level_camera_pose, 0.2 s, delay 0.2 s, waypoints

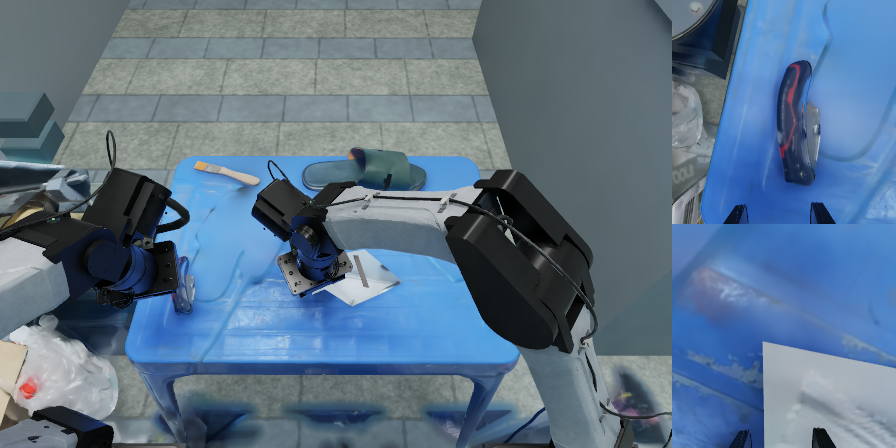R -40 676 379, -10 97 21, 90 -1 44, 31. L -266 584 329, -10 91 40, 97 1 24, 32. Camera 692, 0 81 59, 100 0 0
R490669345490597521590499544031 L433646332490591540597501524032

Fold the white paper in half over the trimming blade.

R490669345490597521590500544022 L434646332489591539597501524032
